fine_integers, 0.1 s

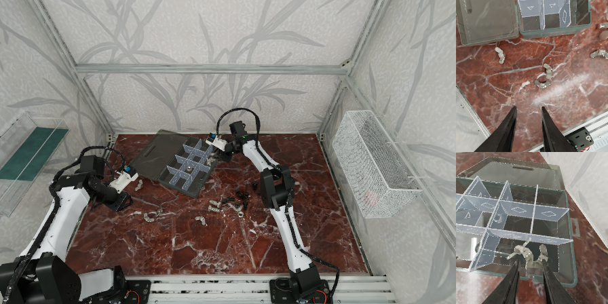R 555 -2 59, 25 70 -67, 96 -29 6, 31. L 266 307 151, 31 -19 -93, -50 -86 0, 34. Camera -118 -62 888, 64 0 -77, 0 -100 0
55457,-189,5922,-20034,-15330,-9461,3082,26599,30689,15147,28898,-7823,5461,3398

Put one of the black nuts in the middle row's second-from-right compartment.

52962,-5039,10509,-21079,-15873,-9089,4143,26594,30675,15142,28904,-7835,5473,3396
